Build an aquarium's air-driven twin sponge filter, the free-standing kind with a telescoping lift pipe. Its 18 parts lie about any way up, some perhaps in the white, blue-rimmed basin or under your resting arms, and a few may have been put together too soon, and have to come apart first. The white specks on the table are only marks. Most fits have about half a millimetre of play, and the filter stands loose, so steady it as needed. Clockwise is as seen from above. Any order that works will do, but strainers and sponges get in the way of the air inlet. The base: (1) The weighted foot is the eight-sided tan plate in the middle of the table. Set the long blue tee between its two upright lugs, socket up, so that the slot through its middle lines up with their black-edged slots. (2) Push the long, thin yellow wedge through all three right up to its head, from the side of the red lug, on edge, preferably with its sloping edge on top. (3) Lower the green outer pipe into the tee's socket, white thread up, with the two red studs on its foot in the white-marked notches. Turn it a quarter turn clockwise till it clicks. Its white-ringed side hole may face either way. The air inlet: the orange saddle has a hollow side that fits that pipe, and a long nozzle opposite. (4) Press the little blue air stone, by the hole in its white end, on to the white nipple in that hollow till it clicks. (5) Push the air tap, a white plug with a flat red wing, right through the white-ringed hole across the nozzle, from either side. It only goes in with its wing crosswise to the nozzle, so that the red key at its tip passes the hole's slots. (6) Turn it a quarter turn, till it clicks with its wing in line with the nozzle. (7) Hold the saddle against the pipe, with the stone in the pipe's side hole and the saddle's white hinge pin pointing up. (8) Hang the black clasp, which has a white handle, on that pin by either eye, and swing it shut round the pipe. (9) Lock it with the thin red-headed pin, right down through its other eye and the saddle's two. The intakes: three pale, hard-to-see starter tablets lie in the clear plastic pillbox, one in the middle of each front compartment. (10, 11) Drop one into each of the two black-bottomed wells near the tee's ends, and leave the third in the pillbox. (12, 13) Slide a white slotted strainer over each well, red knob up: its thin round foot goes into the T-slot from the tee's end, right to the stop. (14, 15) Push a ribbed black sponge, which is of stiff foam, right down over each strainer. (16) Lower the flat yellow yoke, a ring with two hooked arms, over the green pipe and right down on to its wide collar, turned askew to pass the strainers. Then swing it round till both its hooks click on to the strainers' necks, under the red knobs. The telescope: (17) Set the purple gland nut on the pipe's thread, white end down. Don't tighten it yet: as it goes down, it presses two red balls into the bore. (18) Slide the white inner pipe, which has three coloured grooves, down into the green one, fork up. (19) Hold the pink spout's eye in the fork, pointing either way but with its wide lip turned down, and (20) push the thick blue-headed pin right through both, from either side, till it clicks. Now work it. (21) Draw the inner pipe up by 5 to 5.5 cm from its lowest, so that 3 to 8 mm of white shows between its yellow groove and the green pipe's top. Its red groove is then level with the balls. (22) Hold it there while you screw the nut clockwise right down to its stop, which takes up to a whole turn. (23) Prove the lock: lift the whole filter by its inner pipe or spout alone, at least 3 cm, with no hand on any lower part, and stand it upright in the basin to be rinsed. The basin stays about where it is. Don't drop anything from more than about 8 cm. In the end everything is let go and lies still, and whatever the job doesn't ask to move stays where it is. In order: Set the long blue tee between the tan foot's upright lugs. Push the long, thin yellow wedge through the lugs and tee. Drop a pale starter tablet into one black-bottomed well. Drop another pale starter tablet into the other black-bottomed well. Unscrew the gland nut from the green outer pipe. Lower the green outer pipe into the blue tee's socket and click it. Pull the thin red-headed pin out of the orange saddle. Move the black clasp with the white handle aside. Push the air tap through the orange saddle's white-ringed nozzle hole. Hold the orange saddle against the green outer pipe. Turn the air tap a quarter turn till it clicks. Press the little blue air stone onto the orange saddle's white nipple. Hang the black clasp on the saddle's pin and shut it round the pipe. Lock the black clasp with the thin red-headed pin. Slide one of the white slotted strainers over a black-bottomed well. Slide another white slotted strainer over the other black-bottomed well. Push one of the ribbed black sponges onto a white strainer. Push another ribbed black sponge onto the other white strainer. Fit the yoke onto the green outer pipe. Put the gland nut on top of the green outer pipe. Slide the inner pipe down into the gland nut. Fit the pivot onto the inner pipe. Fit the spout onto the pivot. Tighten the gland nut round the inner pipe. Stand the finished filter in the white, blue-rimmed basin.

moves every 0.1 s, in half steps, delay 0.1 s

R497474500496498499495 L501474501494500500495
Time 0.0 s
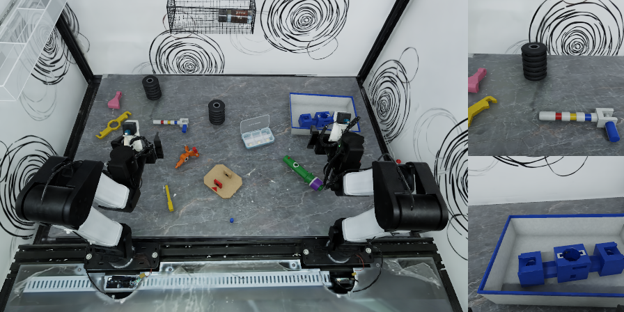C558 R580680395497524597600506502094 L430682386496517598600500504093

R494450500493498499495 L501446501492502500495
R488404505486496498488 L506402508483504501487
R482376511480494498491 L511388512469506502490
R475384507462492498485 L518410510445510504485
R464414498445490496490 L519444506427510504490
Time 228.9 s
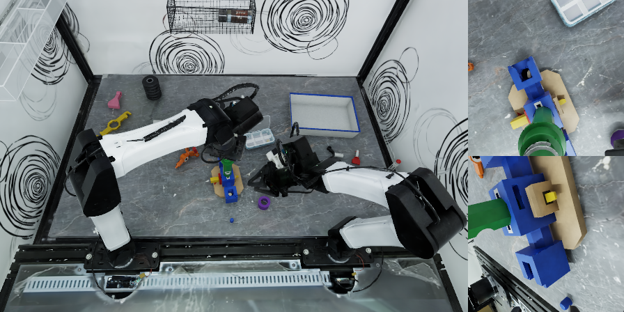C558 R520695345427567510565574483034 L499671362508592537597501478022

R569512459518508444506
R568502469527510443500
R563500478531512444500
R557496487534514444500
R552488496540516450505
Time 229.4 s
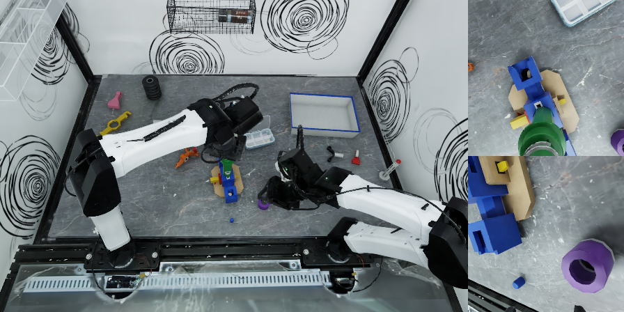C558 R528696336447583519583555493039 L499671362508592537597501478022

R547482502546518452505
R541478505549518458500
R539476508550518462500
R532474512553516467500
R529476513555516469500
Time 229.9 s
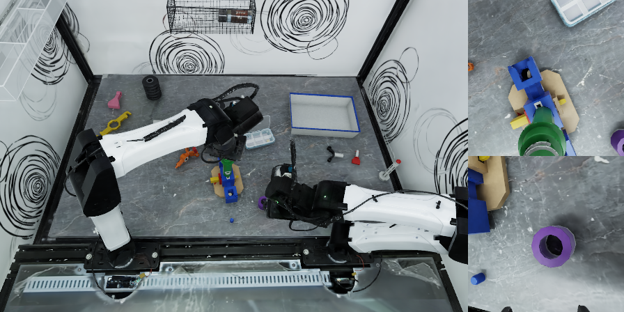C558 R533694330471586542595529508044 L499671362508592537597501478022

R522474512558512474506
R516472512560510478506
R508470512562508485506
R502468513562506488500
R491468510561504495505
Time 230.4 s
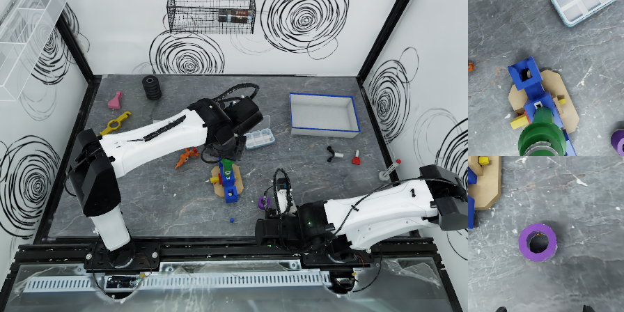C558 R534695326482574565598508518052 L499671362508592537597501478022

R485472508559500497500
R461482513545502503500
R436488518532504510500
R413492519519506517500
R427490515515504516500
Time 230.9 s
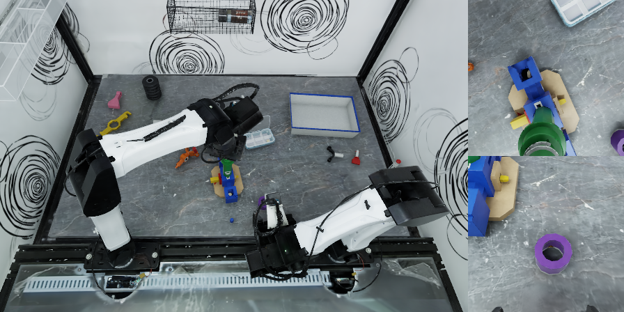C558 R526697325483560578598501520055 L499671362508592537597501478022

R429494528513502509500
R431496538513500504500
R429498546513500501500
R436494539513498498500
R444492533513498498500
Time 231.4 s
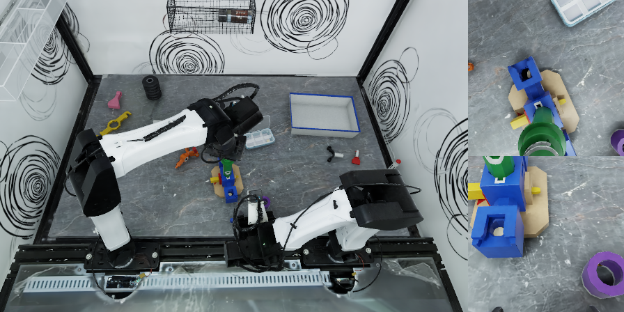C558 R514700330482558579598504519055 L499671362508592537597501478022

R454492531513498498500
R463492529511500497500
R472492528511500497500
R474490525510500498500
R477492522510500498500
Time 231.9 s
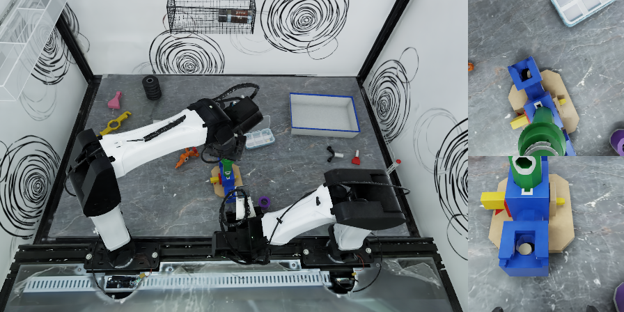C558 R508701334482557580598503520055 L499671362508592537597501478022

R480492522508502497500
R480494522508502497500
R481492521508502497500
R488492516508502497500
R492492515507502498500
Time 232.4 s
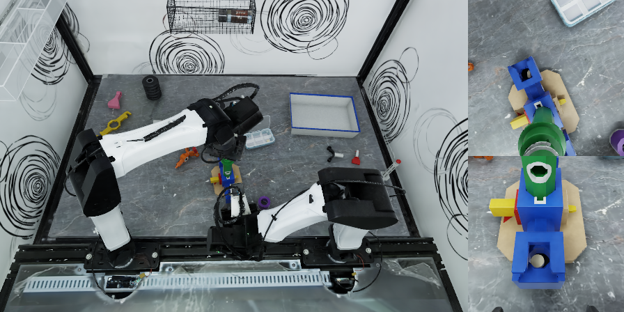C558 R505701335482557580598502521055 L499671362508592537597501478022

R496492513507504498500
R496492513507504498500
R498492511507504498500
R498492511507504498500
R501492511507504498500
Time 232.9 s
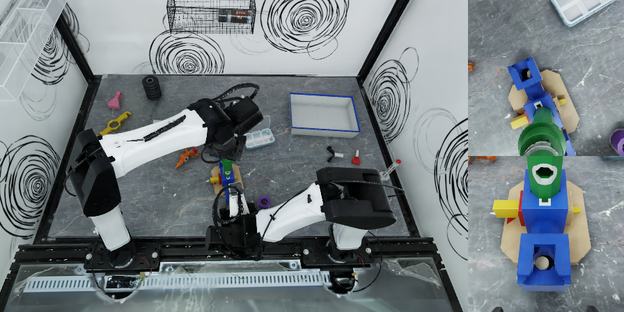C558 R504701336481556581598502521055 L499671362508592537597501478022

R503494508505502497500
R505496507
R503498503
hold
hold
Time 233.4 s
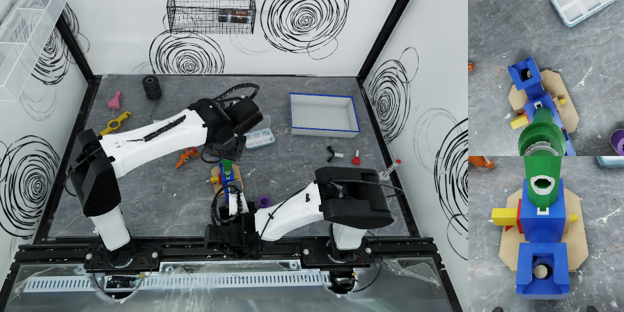C558 R504700337483554582598501520055 L499671362508592537597501478022

hold
hold
R497510516
R493518529
R492524536
R492526530
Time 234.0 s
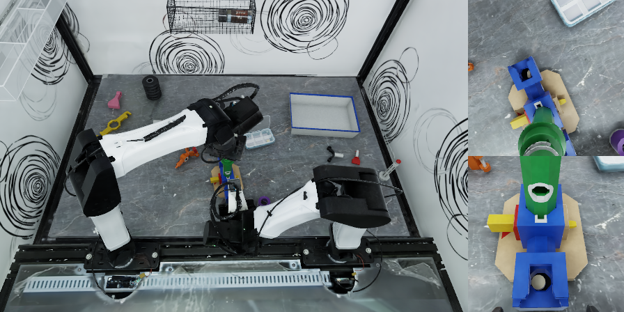C558 R504701341485554583598499518055 L499671362508592537597501478022

R493526520
R489524515497496503500
R491524510495496503500
R493522505495496503500
R496520504495496503500
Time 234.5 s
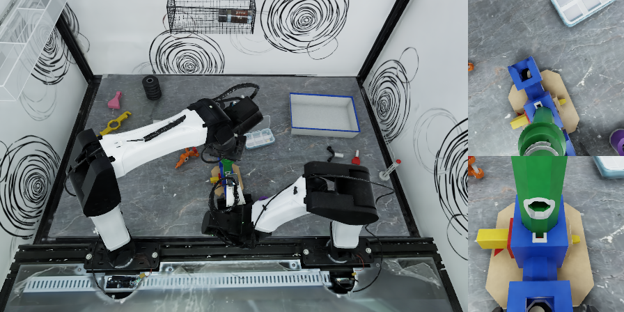C558 R503704345485552584598499518055 L499671362508592537597501478022

R497520506495496503500
R498524509493496502500
R497522506493498502500
R497520500493496502500
R497516495493496505500
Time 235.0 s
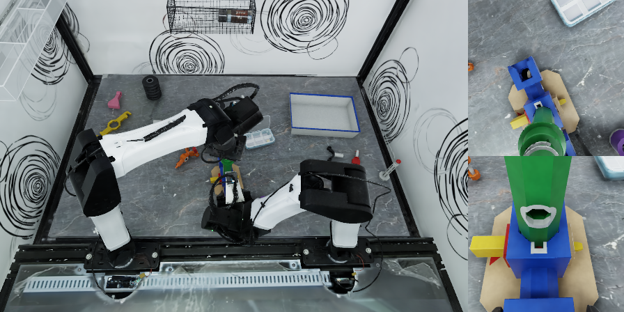C558 R503705348486552584598498518055 L499671362508592537597501478022

R497512495493496505500
R500512494493496505500
R501512493493498502500
R501510496495498503500
R498504496
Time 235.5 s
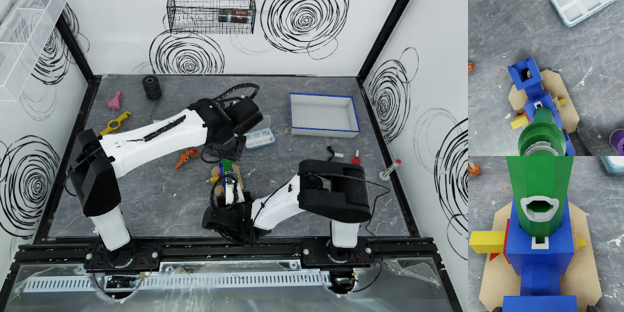C558 R502707348484554583598499519055 L499671362508592537597501478022

hold
hold
hold
hold
R500498500500500500471
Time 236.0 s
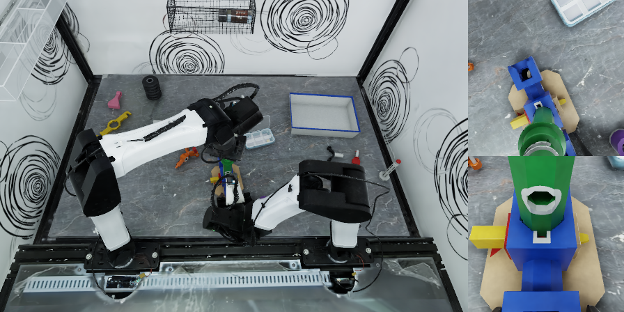C558 R502707347483555582598500520055 L499671362508592537597501478022

R499498501500500500471
R500498500500500500484
R500498500500500500489
R500498500500500500489
R500498500500500500489
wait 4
L501500501500510500490
L501500501500520500490
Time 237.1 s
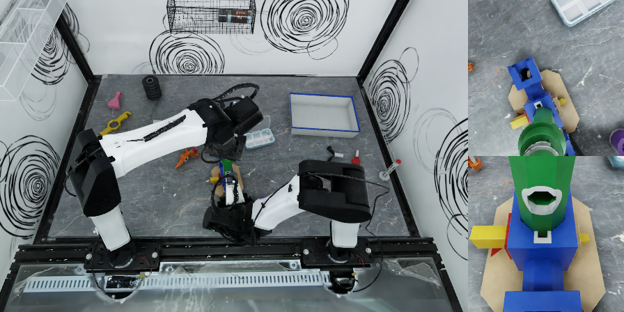C558 R502707347483555582598500520038 L499671362508592537597501477022

L503498500500536500490
L503498500501546499490
L503498497501554499490
L503498497503560500490
L504498498503564500490
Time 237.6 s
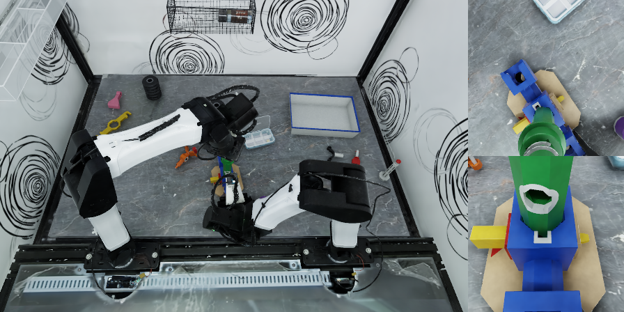C558 R502707347483555582598501520038 L499671363516593534590500456022

L503498497503566500490
L503498497503566500490
L504498496504566498490
L503500494504566498490
L503500494504568498490
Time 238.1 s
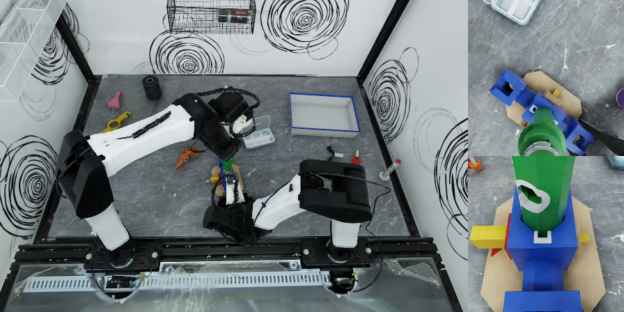C558 R502707347483555582598501520038 L500671363527593525569500427022

L503500494504566498490
L503500494504566498490
L503500494504566498490
L503498494504564501490
L505498494504564501490
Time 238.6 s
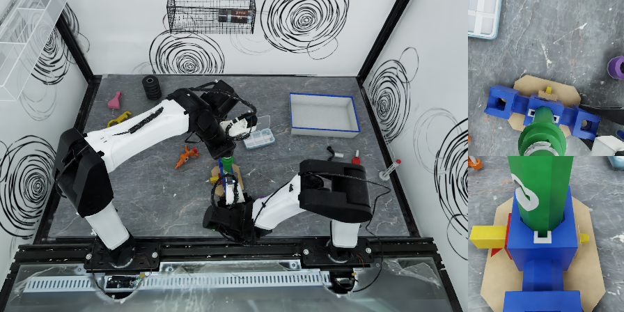C558 R502707347483555582598500520038 L500671362536592514537499407022

L504498493504564501490
L503500494503562500490
L501498493503562500490
L501498493503562500490
L501500493503564500490
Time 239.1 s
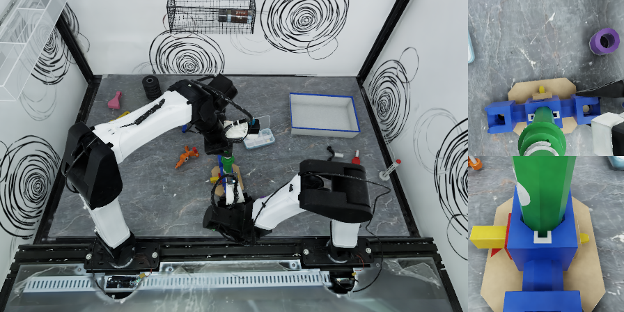C558 R502707347483555582598500520038 L500671362538592502506500400022

L500500492501560499490
L498498493501556499490
L498498493501550499490
L500498494501546499490
L501498493504538498490
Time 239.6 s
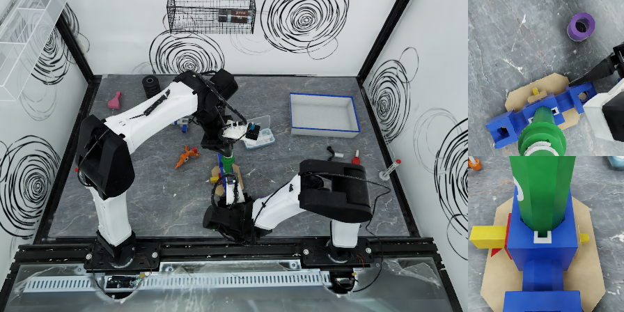C558 R503707347483555582598501519038 L501670362537592489478498403022

L499498489507536498490
L499498489507516498490
L502500489507498498490
L501500490507496498490
L500500492506496500490
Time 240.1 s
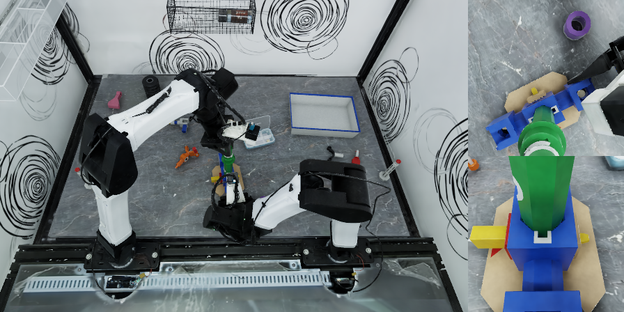C558 R503707348484555582598500519038 L501671362538592489474499403022

L501498496
L501498496
L501498496
L501498496
L501498496
